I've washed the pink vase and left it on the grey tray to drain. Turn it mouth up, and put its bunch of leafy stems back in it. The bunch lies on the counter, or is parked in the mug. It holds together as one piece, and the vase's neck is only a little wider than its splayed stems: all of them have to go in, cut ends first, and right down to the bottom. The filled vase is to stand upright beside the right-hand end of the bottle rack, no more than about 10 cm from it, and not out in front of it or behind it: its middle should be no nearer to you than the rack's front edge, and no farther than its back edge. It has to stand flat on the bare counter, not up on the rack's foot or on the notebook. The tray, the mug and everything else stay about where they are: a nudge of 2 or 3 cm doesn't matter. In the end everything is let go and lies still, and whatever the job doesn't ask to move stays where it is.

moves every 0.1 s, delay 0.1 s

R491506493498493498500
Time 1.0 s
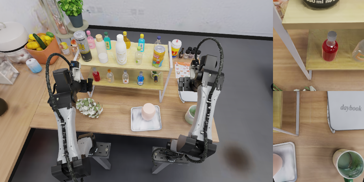C556 R570654362504588548600498496093 L435654372505553585600501494093

R482511485496486496500
R474515481495480495500
R472513479495477494500
R473514481495476494500
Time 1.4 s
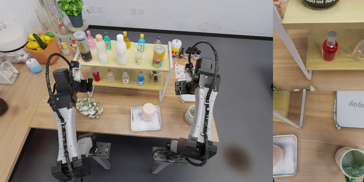C556 R565658359500590544600496508093 L435654372505553585600501494093

R474517483493476494500
R475520486492476494500
R475520488492476494500
R476520490493476494500
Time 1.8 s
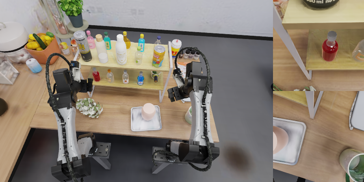C556 R557664356495593537594492533093 L435654372505553585600501494093

R476519492493476494500
R476520495493476494500
R476520498493476494500
R475523500492476494500
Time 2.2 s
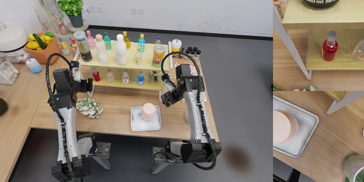C556 R549671353491595529583491556093 L435654372505553585600501494093

R475523501492476494500
R475523502492477494500
R475522502493477494500
R475523501493477494500
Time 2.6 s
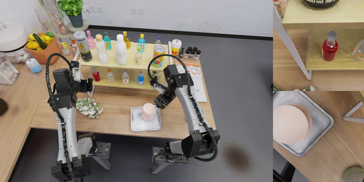C556 R540678354491598518566492575093 L435654372505553585600501494093

R475523500493476494500
R483516499495483496500
R485514498495485496500
R486513497495486496500
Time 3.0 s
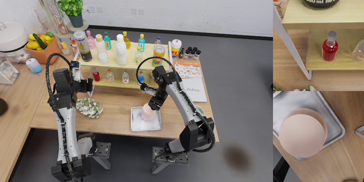C556 R533684355493599510549495587093 L435654372505553585600501494093

R485514496494485496500
R490511497495489497500
R493509497496491498500
R493507496497491498500
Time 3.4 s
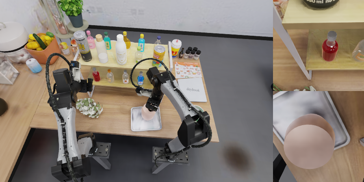C556 R529688355495600505538497593093 L435654372505553585600501494093

R492508495496491497500
R492509494495491497500
R494509495495492497500
R495507495496493498500
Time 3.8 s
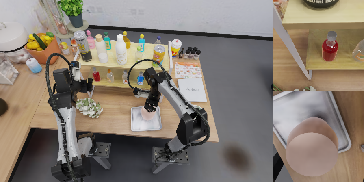C556 R526690355496600504530498595093 L435654372505553585600501494093

R494506495496493498500
R496505495497494498500
R498504495497496498500
R500502495497497498500
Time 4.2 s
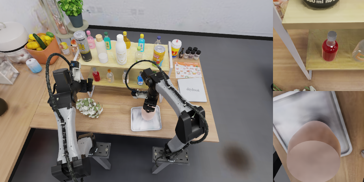C556 R524692356496600502526499597093 L435654372505553585600501494093

R501501495497498498500
R501501494497498499500
R501501494497498499500
R501500494497498499500
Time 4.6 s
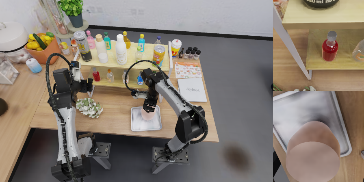C556 R524692356497600502525499597093 L435654372505553585600501494093

R501500495497499499500
R501500496
R500499498
hold
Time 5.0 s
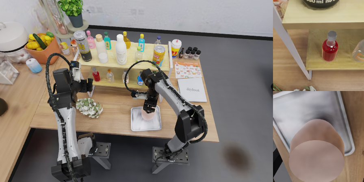C556 R524693354498600500523501597093 L435654372505553585600501494093

R499498500
R499498501
R498498501
R498498501
R499499501
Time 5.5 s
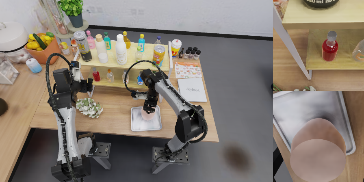C556 R524692354498600499523501597093 L435654372505553585600501494093

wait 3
R499509500500496496500
R498518499499491491500
R499530499497491485500
R502538500497494481500
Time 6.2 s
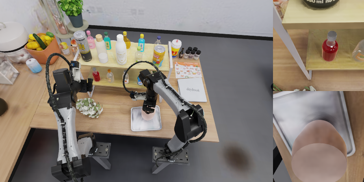C556 R523694354501600499519501598093 L435654372505553585600501494093

R506531502498497484500
R508527503500500485500
R508522504501501486500
R508524502500501485500
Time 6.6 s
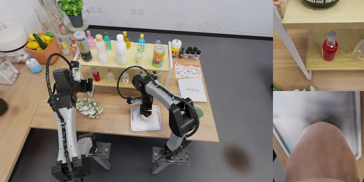C556 R522703353515599495514503599093 L435654372505553585600501494093

R507521501500501487500
R508518500500501488500
R508514500501501490500
R508514500500501490500
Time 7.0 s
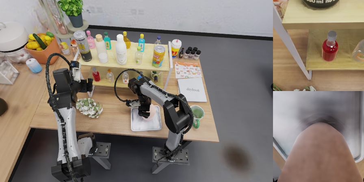C556 R522708354525597494514502599093 L435654372505553585600501494093

R507515500500501490500
R507515499499501490500
R507514499500501490500
R507510499500501491500
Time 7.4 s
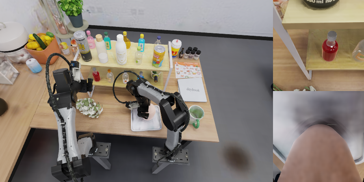C556 R522711354531595493514502599093 L435654372505553585600501494093

R507507500501500493500
R507505500501500495500
R507503500501500496500
R506503499500500496500
